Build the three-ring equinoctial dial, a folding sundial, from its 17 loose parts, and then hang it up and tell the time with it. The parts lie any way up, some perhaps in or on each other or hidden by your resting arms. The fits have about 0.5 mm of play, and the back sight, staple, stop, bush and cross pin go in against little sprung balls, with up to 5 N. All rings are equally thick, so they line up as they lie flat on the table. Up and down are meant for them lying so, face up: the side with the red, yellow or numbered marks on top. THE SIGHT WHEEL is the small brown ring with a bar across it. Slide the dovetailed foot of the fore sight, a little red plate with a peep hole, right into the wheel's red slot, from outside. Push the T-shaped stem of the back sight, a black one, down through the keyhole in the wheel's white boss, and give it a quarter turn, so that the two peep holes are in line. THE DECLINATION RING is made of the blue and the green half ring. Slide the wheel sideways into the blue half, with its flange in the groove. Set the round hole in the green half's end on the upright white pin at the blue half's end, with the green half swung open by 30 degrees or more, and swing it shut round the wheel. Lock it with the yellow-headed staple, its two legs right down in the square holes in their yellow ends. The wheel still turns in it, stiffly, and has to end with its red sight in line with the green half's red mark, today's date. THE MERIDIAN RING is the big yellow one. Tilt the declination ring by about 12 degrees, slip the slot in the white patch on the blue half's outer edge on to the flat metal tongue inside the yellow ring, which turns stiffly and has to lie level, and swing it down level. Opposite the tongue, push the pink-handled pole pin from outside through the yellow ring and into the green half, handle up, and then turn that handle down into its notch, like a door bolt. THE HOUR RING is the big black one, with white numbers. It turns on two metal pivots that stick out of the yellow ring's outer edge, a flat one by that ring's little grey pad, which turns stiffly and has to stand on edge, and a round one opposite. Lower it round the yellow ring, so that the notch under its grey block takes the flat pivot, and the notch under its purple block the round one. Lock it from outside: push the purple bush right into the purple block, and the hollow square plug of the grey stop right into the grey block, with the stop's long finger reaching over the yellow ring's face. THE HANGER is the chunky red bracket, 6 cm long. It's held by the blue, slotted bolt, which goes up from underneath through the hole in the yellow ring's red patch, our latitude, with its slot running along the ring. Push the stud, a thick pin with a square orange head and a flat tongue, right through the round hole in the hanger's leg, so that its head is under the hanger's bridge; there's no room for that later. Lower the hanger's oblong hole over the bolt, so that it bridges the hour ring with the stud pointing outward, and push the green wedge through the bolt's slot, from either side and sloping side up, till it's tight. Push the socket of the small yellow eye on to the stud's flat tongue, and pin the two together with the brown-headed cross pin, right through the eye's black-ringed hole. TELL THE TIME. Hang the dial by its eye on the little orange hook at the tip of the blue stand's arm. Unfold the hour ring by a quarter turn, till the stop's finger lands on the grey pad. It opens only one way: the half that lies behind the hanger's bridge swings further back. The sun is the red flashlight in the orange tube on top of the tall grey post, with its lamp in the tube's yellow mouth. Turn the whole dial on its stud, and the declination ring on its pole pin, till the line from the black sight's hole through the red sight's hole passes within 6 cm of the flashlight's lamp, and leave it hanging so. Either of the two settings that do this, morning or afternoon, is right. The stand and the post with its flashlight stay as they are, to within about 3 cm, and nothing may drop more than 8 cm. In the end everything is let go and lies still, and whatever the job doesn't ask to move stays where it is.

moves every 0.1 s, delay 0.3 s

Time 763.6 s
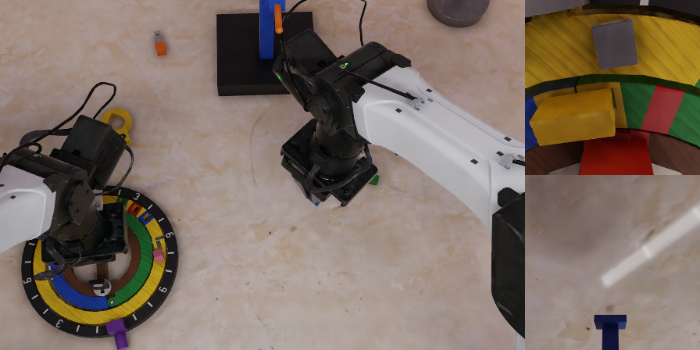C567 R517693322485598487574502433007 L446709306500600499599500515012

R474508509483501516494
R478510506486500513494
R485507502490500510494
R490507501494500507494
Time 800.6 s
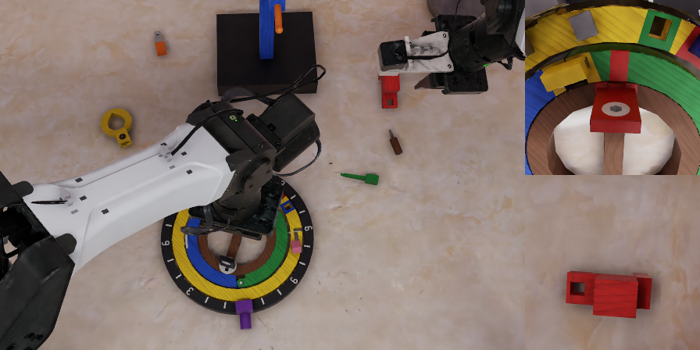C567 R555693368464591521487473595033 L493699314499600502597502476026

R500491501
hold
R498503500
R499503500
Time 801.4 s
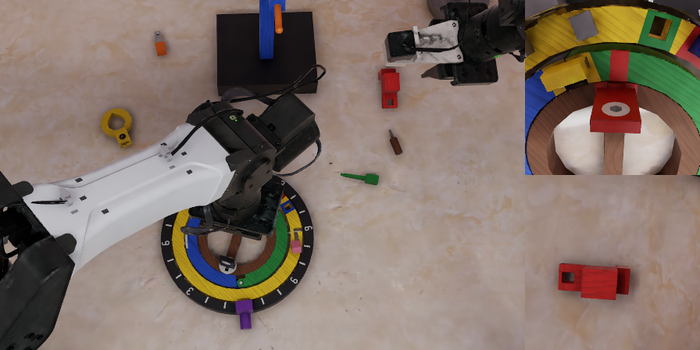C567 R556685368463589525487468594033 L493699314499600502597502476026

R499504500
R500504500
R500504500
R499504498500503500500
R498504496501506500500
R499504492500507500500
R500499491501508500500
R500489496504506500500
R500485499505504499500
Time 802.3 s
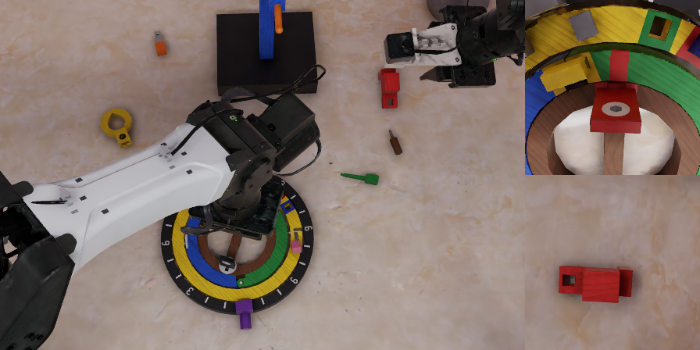C567 R556688367463590525490469595033 L493699314499600502597502476026

R501487501504503498500
R501491500503502498500
R501492499502502498500
R501492499502501498500
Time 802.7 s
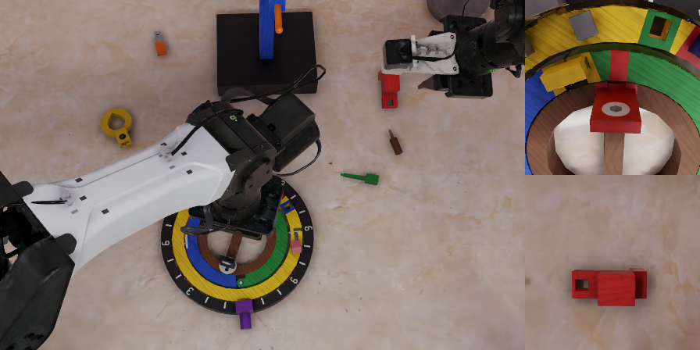C567 R555689366463589526494470595033 L493699314499600502597502476026

R501493499
R501495499
hold
hold
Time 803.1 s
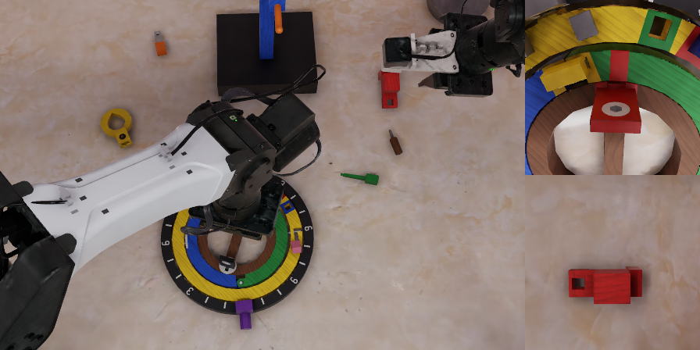C567 R555687366464589528495468595033 L493699314499600502597502476026

R500502499
hold
hold
hold
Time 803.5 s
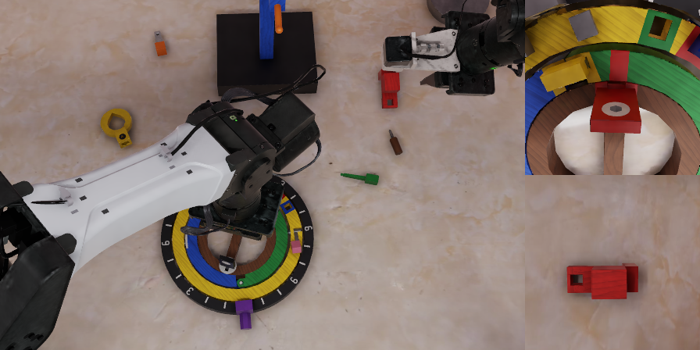C567 R556686366465589529495468595033 L493699314499600502597502476026

hold
R496508504501500500500
R493515507
R490523509
R490529510
R491534510
R493537508
R496529506
R497524505
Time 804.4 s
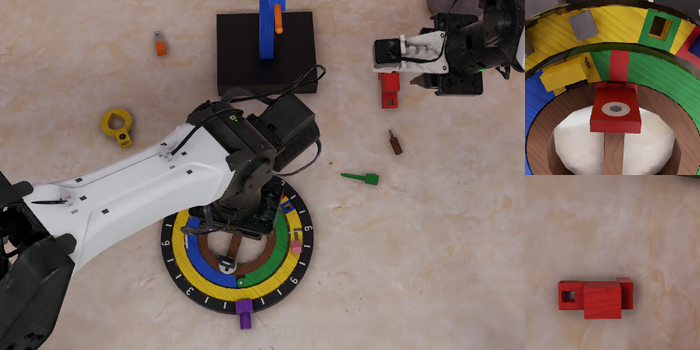C567 R552689367464588531494465594033 L493699314499600502597502476026

R498522505
R497524504
R497526503497501500500
R498524501497501500500
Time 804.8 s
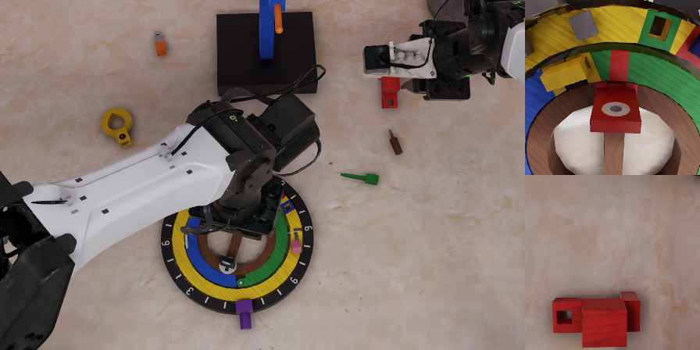C567 R551694369465588531494465594033 L493699314499600502597502476026

R498522502497501500500
R498522502497501500500
R499521502497500499500
R498522501497500499500
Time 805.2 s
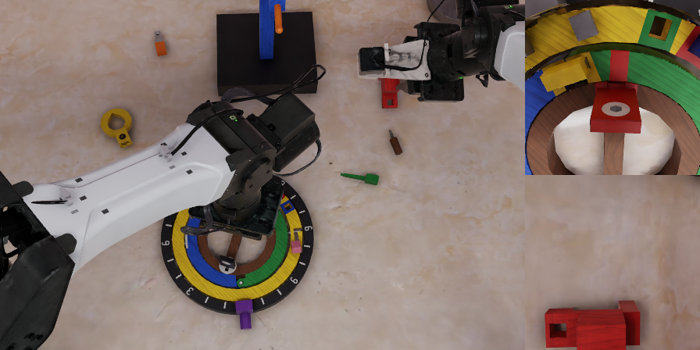C567 R550696370464588531495465593033 L493699314499600502597502476026

R498522501497500499500
R499520501497500500500
R500519500497500500500
R501518500496501500500
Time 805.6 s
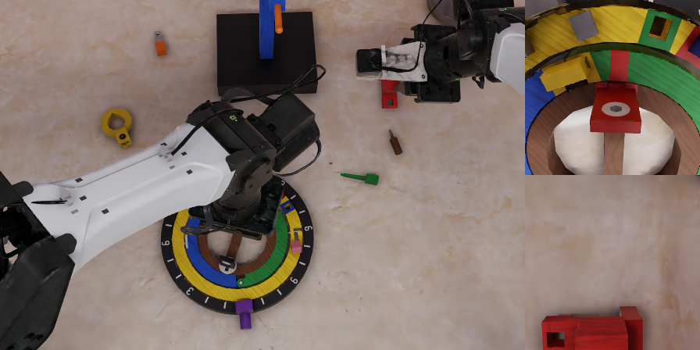C567 R549698371465588531495465593033 L493699314499600502597502476026

R501517499496501500500
R501517499496500500500
R501516499497500499500
R501514499
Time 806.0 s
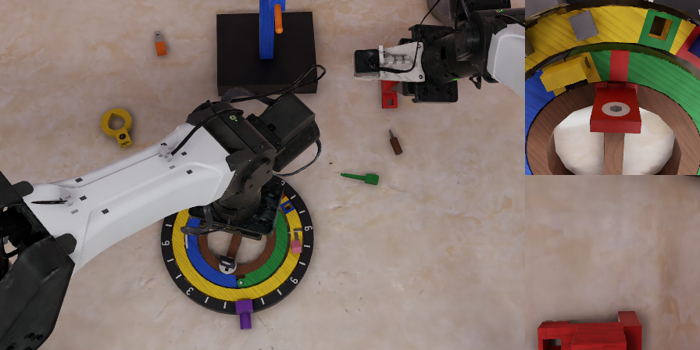C567 R549699371465588532495465593033 L493699314499600502597502476026

R501514500
R501513500
R501513498
R501513497497500499500
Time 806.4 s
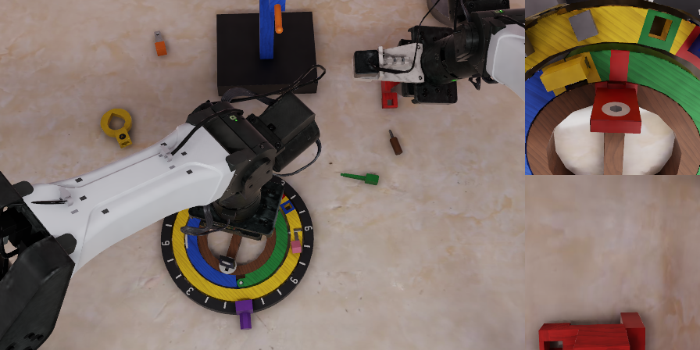C567 R548700371464588531495465594033 L493699314499600502597502476026

R502513496497500499500
R502513496497500499500
R502513496497500499500
R502513496497500499500
R502513496497500499500
R505508494496500499500
R508502491496500499500
R510496490496500499500
R510490489497500499500
R512485486497500499500
R514479484497500499500
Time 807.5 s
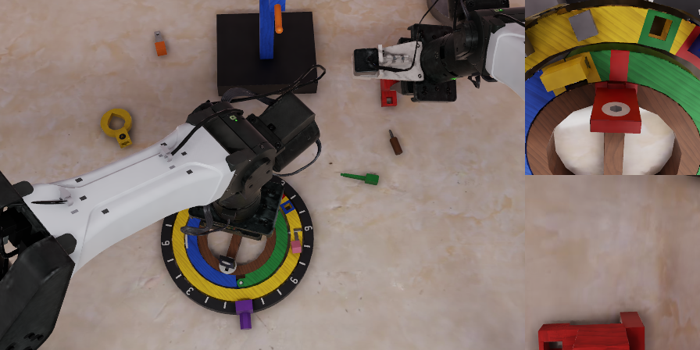C567 R548700372464588531495465593033 L493699314499600502597502476026

R515468486
R514457487
R513450490504498500500
R511449492506498500500
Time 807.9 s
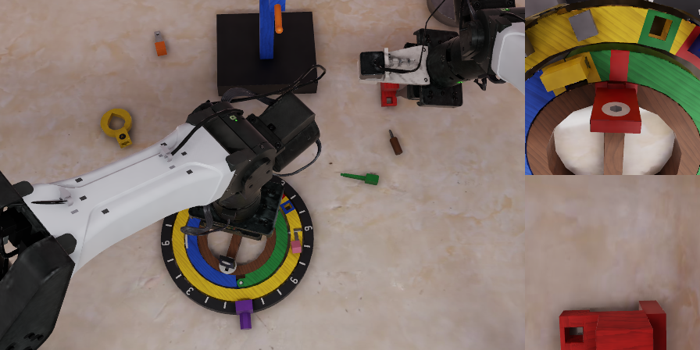C567 R551701369465590527496470595033 L493699314499600502597502476026

R507457496506498500500
R504466498505498500500
R502471499505498501500
R501473500505499501500
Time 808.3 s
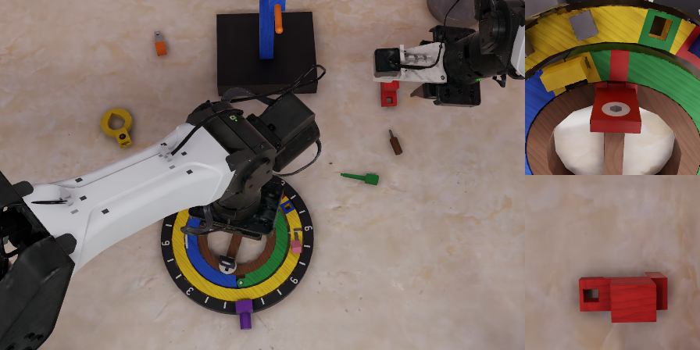C567 R555694366466590526496471596033 L493699314499600502597502476026

R501474500505499501500
R501474501505499501500
R501475501505499501500
R501481502505499501500
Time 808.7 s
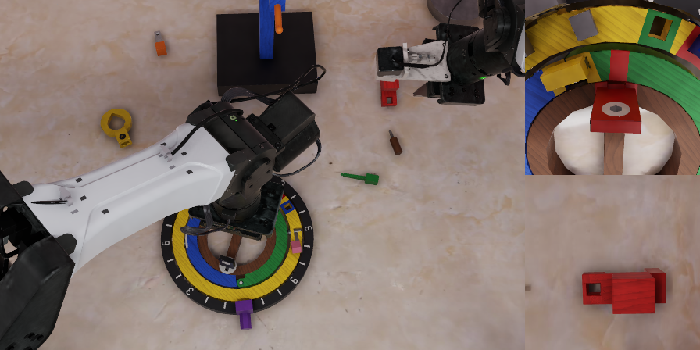C567 R555693365466590525496471596033 L493699314499600502597502476026

R500491501
hold
R498504499
R499505499
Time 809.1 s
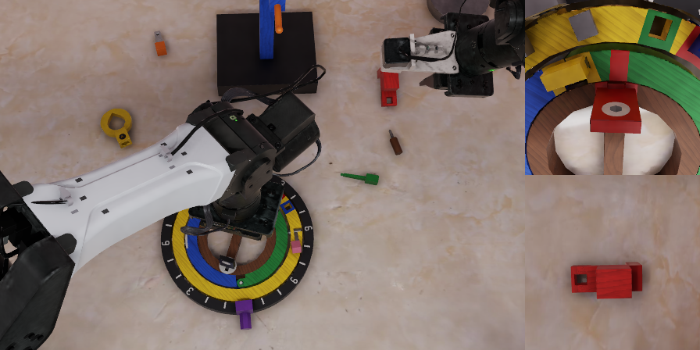C567 R556686366465589530495466594033 L493699314499600502597502476026

R499505499
R499505499
R499505500
R500505500
R500505499
R500504499
R500504499
R500504499
R500504499
R500504499
R500503500
R500502500
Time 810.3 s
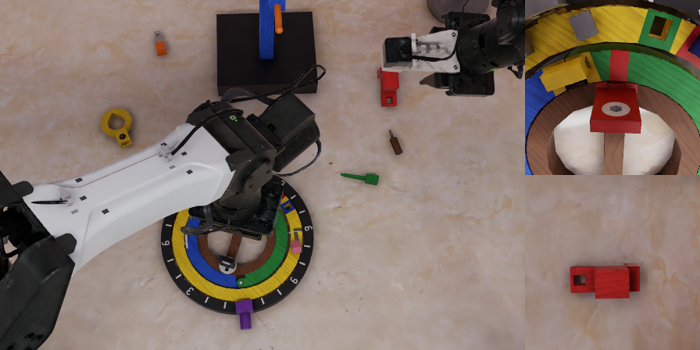C567 R555686365465589530495466594033 L493699314499600502597502476026

hold
hold
hold
hold
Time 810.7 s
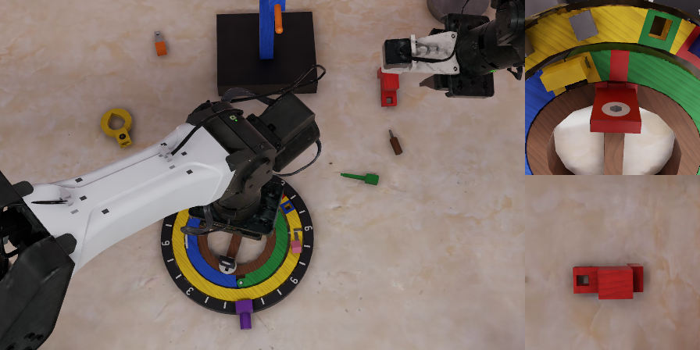C567 R555686365465589529495467594033 L493699314499600502597502476026

hold
R496507505
R492514509
R490521512
R487522513
R487518513
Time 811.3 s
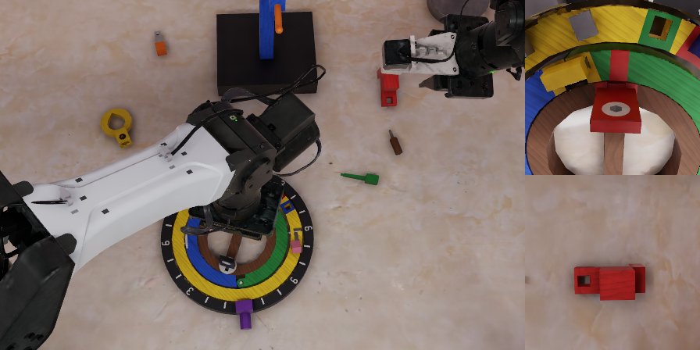C567 R555688365465589529495468594033 L493699314499600502597502476026

R489515512503501500500
R493508509503501500500
R495507507
R496508506
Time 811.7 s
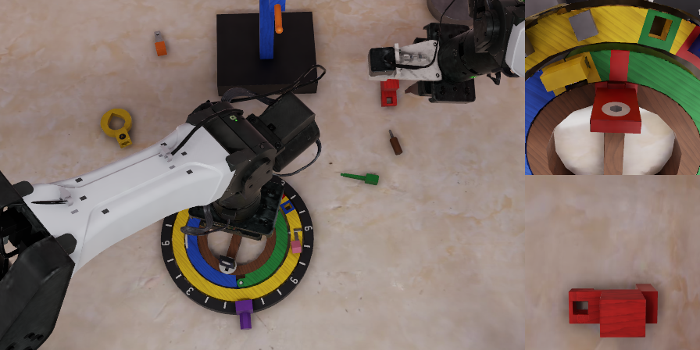C567 R552696368464589527494469595033 L493699314499600502597502476026

R495509505
R495511504
R496508503
R496507503
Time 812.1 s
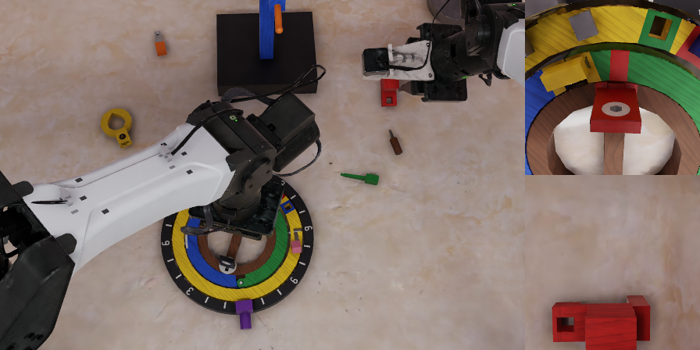C567 R551698370464588529494466594033 L493699314499600502597502476026

R497506503
R497505502
R497507502
R497508502
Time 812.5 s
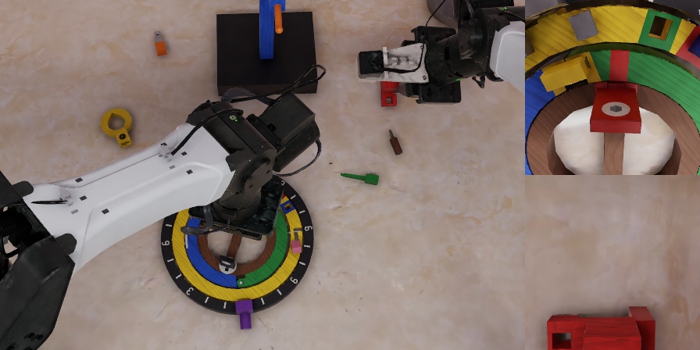C567 R550701371463588529494466594033 L493699314499600502597502476026

R497507502
R498505501
R499502501
hold
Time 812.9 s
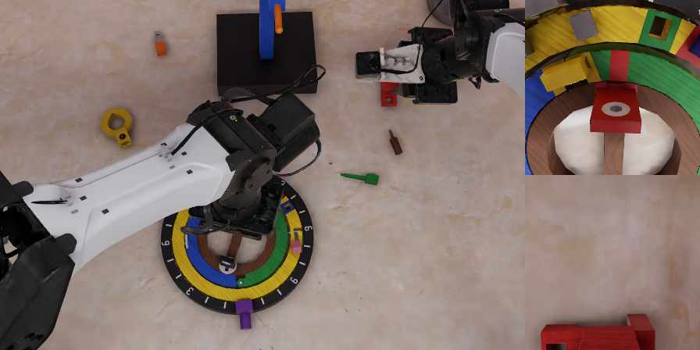C567 R549702372463588529494466594033 L493699314499600502597502476026

hold
R500501500500501498482 L496497510504499500500
R500501500500501499482 L492494519509497500500
R501501500500501499490 L487490532516494500500
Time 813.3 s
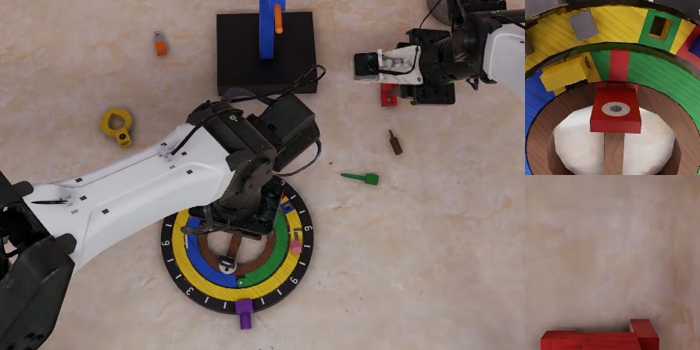C567 R548703372463588529494466594033 L493699314499600502597502476026

R501500500500501499490 L482484543522492500500
R501501500500500499490 L486482537520493499500
L488477542523492497500
L487477545526491497500
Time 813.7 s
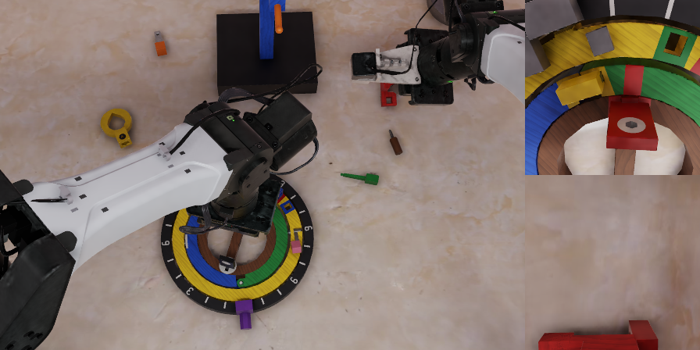C567 R548703372464589530494466594026 L491700317497600507597505478026

L489481538521492497500
R501497498 L487480543523491497500
R501493497499500499490 L486480548526490497500
R501486497 L482480553530489497500
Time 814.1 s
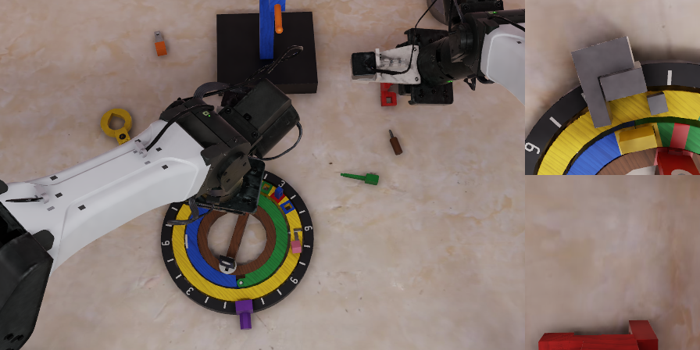C567 R548703372464589530495466594026 L486698326495597523598508485026

R501478499 L480478557532488497500
R501472500 L481477559534488497500
R500466502 L482475561535488497500
R499468504503500502490 L482476561535489497500
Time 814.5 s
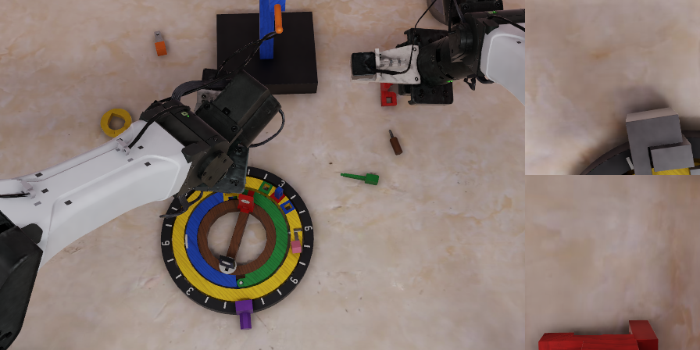C567 R548703372465589529494467594026 L481699336493592539599510494026

R498472503503499502490 L481476561535489497500
R498476502503499502490 L481481559534489498500
R498476503504499502490 L481487554532489499500
R498475505505499502490 L485490543526491499500
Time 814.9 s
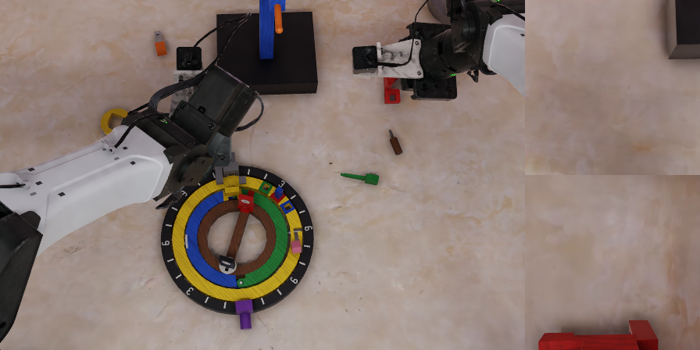C567 R549700371466590527494469595026 L475698350489579560599509507026

R498475506505499502490 L487491536522492499500
R498476506505499502490 L489489532520493499500
R498481505505499502490 L489490528518494499500
R498491501503500502490 L488493523515494500500
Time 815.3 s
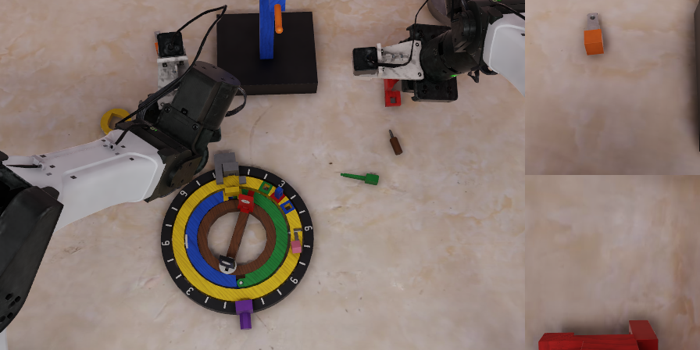C567 R549700371467591526494471595026 L470699362484565575599505516026

R499500499 L489493520513495500500
R499505498 L492491517512496499500
R500507497 L492492514510496499500
R500507497 L491493513510496500500
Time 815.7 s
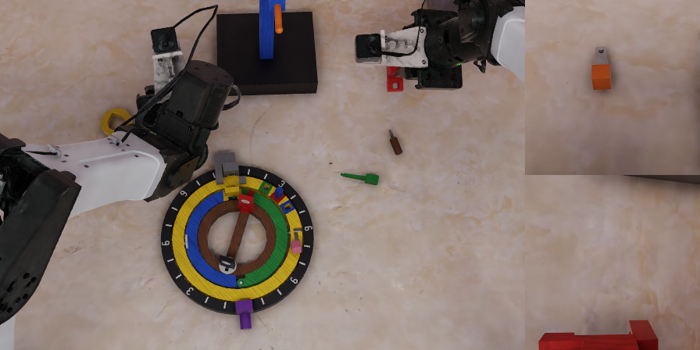C567 R549693372466589531494465594026 L468700368481556581598503521026

R500505498 L490495513509496500500
R500503500 L490497513509495500500
R500502501 L491496511508496500500
L493493509507497500500
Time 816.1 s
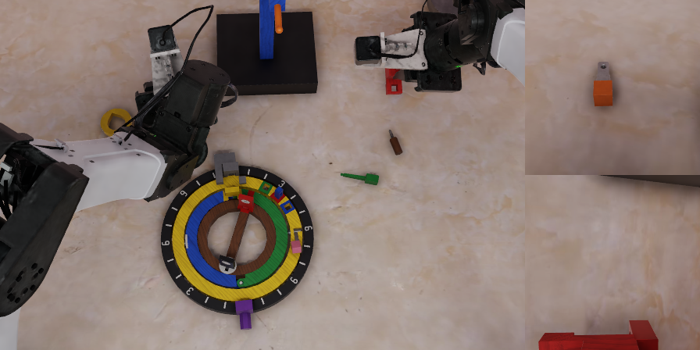C567 R548694372465589530494466594026 L467700371480552583597501522026

L494491508507497500500
L494490507506497500500
L494492506506497500500
L494492506505497500500
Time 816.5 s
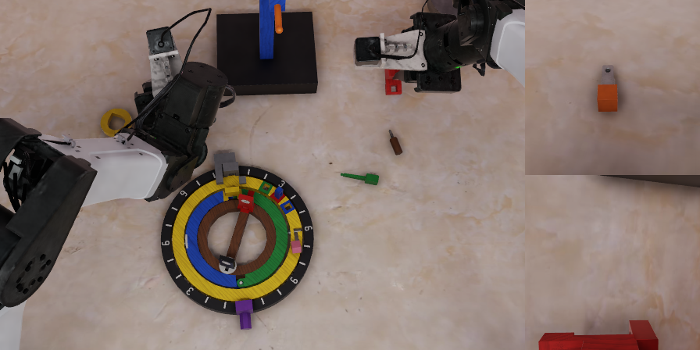C567 R548694372465589530494466594026 L467702372479550584597501523026

L495494505504498500500
L496497503
L498498502
hold
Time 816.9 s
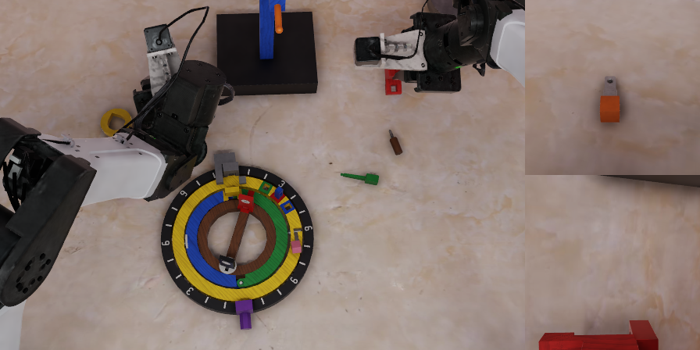C567 R548694372465589530494466594026 L466701373478548585597500525026

hold
hold
hold
hold
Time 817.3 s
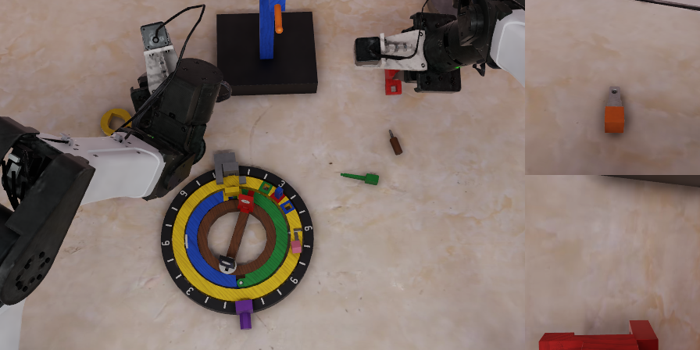C567 R548694372465589530494466594026 L465699374477546586597500526026

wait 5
L499505506
L497509514
L496511521
L498507528502502498500
L501500529504503497500
L503497528504503497500
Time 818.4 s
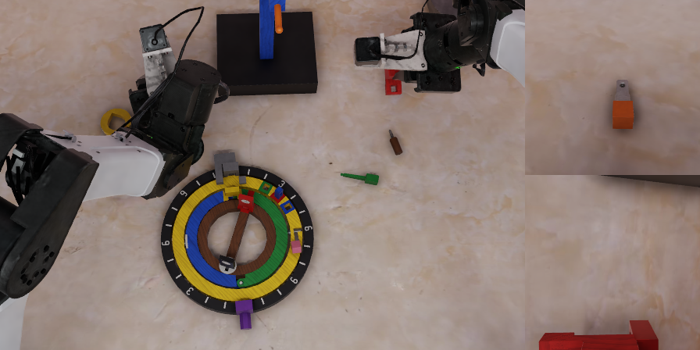C567 R548694372465589530494466594026 L464702374476547585596502527026

L506494521504503497500
L508493518504503497500
L508493516504503497500
L507494517503503498500
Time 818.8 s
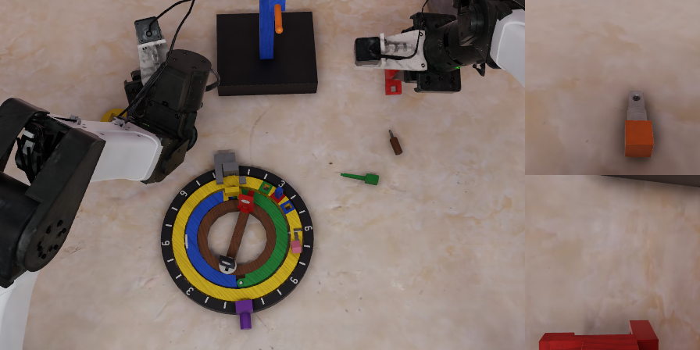C567 R548694372465589530494466594026 L460708381474548584596503528026

L505495517503502498500
L504494516503502498500
L505495516503502498500
L506494513503502497500
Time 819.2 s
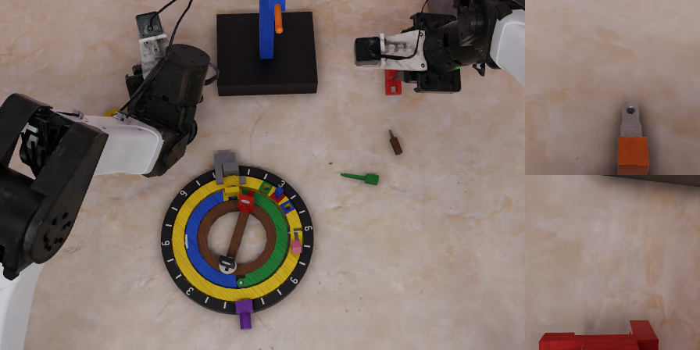C567 R548694372465589530494466594026 L460709384475548584596503527026

L506494513503502497500
L505495513503502497500
L505494512503502498500
L505494510502502498500
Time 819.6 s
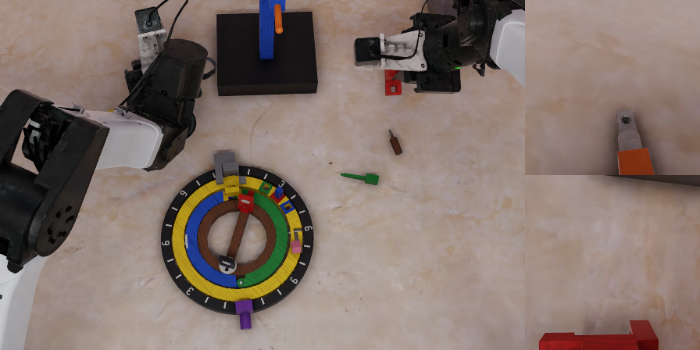C567 R548694372465589530494466594026 L459710387475547584596503527026

L506495508502502498500
L507495507502502498500
L507494507502502498500
L506494507502502498500
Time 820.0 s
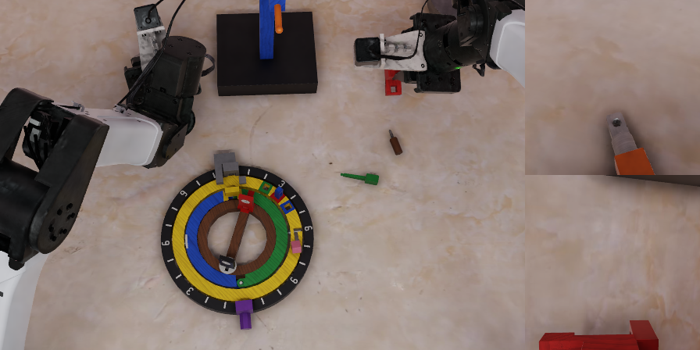C567 R548694372465589530494466594026 L459710388475547585596502527026

L506495506502502498500
L504496504
L502498502
L501498501
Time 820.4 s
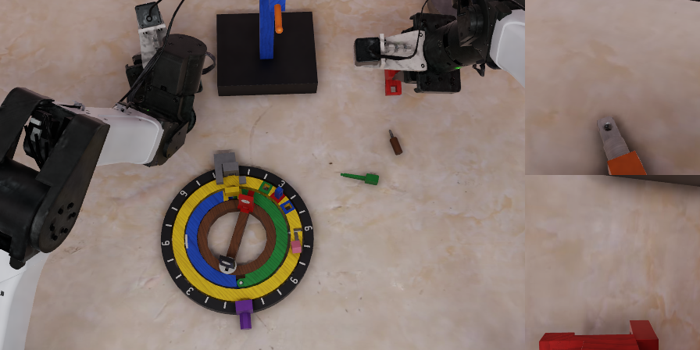C567 R548694372465589530494466594025 L460709389476546585596501526026

L500498501
L500498501
hold
hold
